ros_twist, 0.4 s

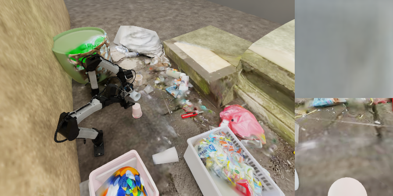R 304 -50 226, 84 17 -51, 18 -98 -3, 94. L 301 214 20, 14 -28 -95, -86 -51 2, 93. Camera 251 -718 1034, 17 62 -77, 96 -27 0

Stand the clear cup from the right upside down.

right_twist: {linear: {x: 0.000, y: 0.000, z: 0.000}, angular: {x: 0.00, y: 0.00, z: 0.00}}
right_gripper: {position: 0.094}
left_twist: {linear: {x: -0.001, y: 0.004, z: 0.000}, angular: {x: -0.02, y: 0.00, z: 0.00}}
left_gripper: {position: 0.094}
